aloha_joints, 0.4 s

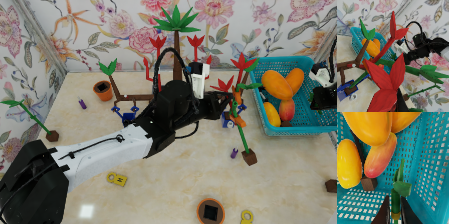R joints -20 123 114 -67 -7 -29, 451 -445 125, 26 4 -96, 17 -99 0, 11. L joints -44 107 75 24 14 -43, 380 -122 259, 52 -84 -14, -55 -46 69, 9. Camera -2 -1 710, 59 7 -80, 4 -100 -5
[-0.770, 1.863, 1.306, 0.415, 0.243, -0.751, 0.10, -0.346, 2.151, 1.989, -1.174, -0.128, -0.502, 0.12]

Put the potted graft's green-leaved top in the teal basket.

[-0.770, 1.864, 1.306, 0.406, 0.234, -0.746, 0.00, -0.365, 2.243, 1.861, -1.027, -0.101, -0.470, 0.00]
